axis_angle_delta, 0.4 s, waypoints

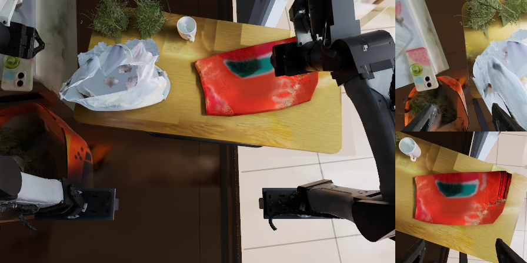R 322 -231 250, 44 9 -89, 20 -98 0, 84. L 349 366 255, 37 -10 -92, -22 -98 1, 70. Camera -2 0 871, 23 -3 -97, 0 -100 3

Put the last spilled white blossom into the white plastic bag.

done
